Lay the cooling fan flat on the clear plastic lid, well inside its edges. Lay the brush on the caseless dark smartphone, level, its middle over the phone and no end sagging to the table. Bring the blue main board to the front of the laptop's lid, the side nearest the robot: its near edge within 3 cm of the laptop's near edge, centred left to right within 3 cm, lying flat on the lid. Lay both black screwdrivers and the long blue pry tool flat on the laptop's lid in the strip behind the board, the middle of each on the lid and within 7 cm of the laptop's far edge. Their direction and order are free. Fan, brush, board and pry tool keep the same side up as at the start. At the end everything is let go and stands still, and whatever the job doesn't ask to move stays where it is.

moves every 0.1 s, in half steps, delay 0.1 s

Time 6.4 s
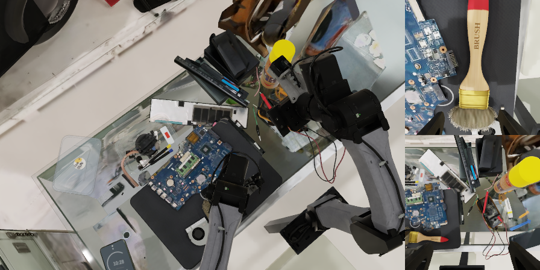C575 R548714326472589537578499562092 L514768273500600503554502416066

L500524484489510504500
L500524484489510504500
L499522486490508502500
L501524487492506503500
L499524489493506502500
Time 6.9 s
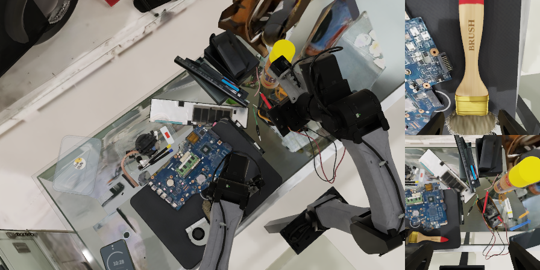C575 R548714326472589537578499562092 L514771272499600500552500414066

L499524489493504502500
L499526489493504502500
L499526489493504502500
L499524489495504503500
L501524490496504502500
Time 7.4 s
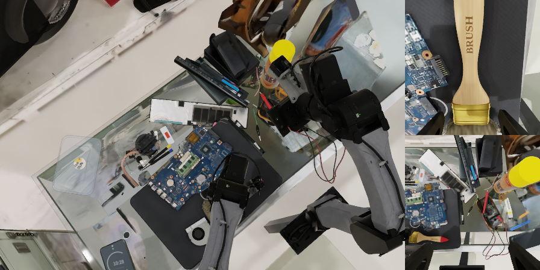C575 R548714326472589537578499562092 L514774272499600499551500414066

L499526492496504502500
L499524492494504500500
L499524492493504502500
L499524492493504502500
L499524489495502503500
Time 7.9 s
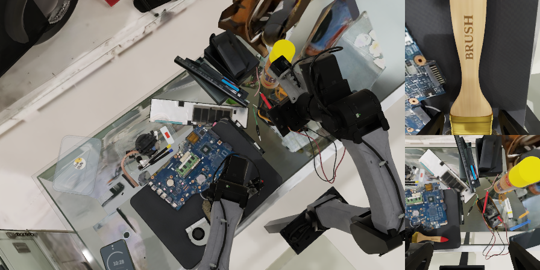C575 R548714326472589537578499562092 L514777272499600500551500414066

L500500500500500500500
L500500500
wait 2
L500500500500500500493
L500500500500500500493
L501500498498500499486
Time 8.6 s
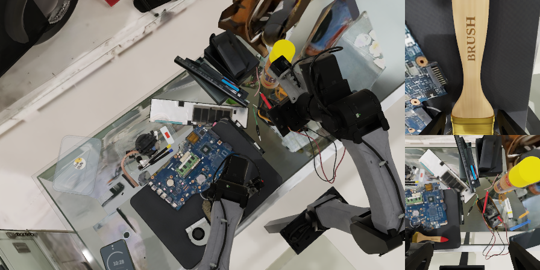C575 R548714326472589537578499562092 L514777273499600501551501414061

L500500494497500500486
L500500494497500500486
L500500494497500500486
L500500494497500500486
L500500494497500500486
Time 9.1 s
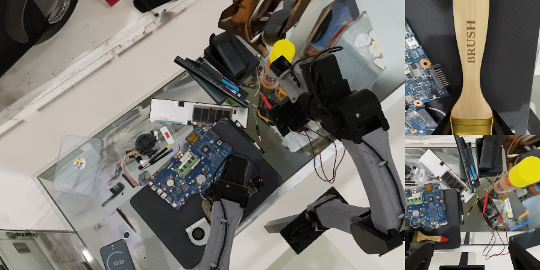C575 R548714326472589537578499562092 L514777273499600501551502414043

L500500494497500500493
L498500493497500500493
L500500494497500500493
L500500494
L500500494
L500500494
L500500494
L500500494
L500500494
L500500494
L500500494
L500500494
L500500494
L500500494
L500500494
L500500494
L500500494
L500500494
L500500494
L500500494
L500500494
L498500496
L500500497
L500500497
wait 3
L500474497
L500448497
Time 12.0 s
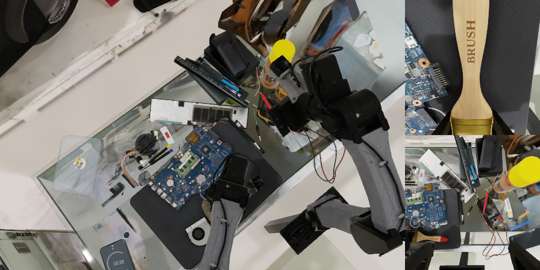C575 R548714326472589537578499562092 L514777273499600501551501414043

L485424487500490500490
L474406488507482498490
L453422475510468498490
L438442467513458498490
L447468475513462498490
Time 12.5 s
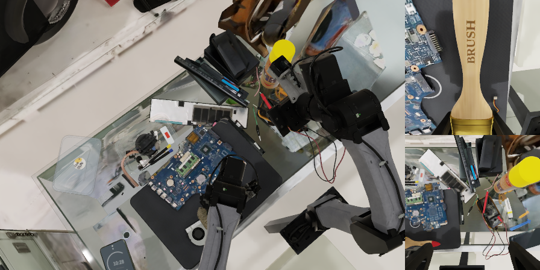C575 R548714326472589537578499562092 L510767267498600496557498418043

L445490465507460498490
L442496465507456498490
L449494476510462498490
L446492477514460499490
L446492474514458499490
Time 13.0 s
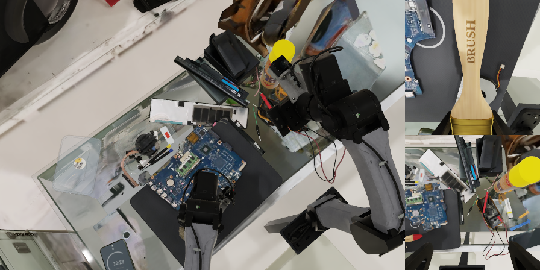C575 R548714326472589537578499562092 L498766257498600494575497434043

L452496479514462499490
L448494481516460500490
L443496477516458500490
L448496484516464500490
L446496482517462502490
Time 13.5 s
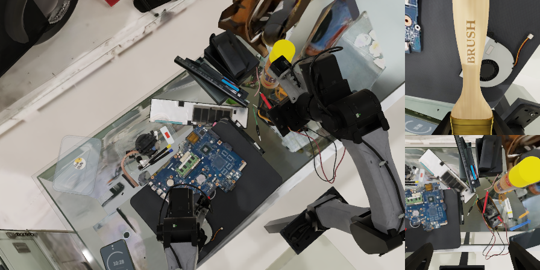C575 R548714326472589537578499562092 L487767247499600493589497454043

L442498478516460503490
L448500484514464502490
L444498482514464505490
L439500478514462505490
L445500481514466505490
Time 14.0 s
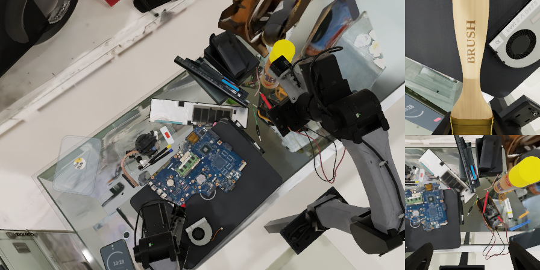C575 R548714326472589537578499562092 L477768240501600493597498476043

L440500477513464506490
L436500476513464506490
L441500480513468506490
L438500477512468508490
L433502473513468509490
